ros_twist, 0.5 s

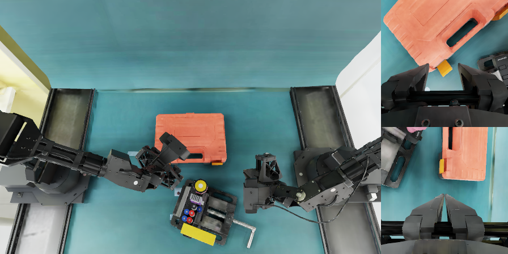R -17 -170 142, 51 46 -73, 82 2 58, 0. L 30 82 108, 48 -18 -86, -63 -75 -20, 52. Camera -202 -7 873, 42 1 -91, 0 -100 -2

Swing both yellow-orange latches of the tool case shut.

right_twist: {linear: {x: 0.027, y: 0.064, z: -0.057}, angular: {x: -0.50, y: -0.06, z: 0.47}}
right_gripper: {position: 0.000}
left_twist: {linear: {x: -0.016, y: 0.019, z: -0.035}, angular: {x: -0.12, y: 0.20, z: 0.65}}
left_gripper: {position: 0.053}
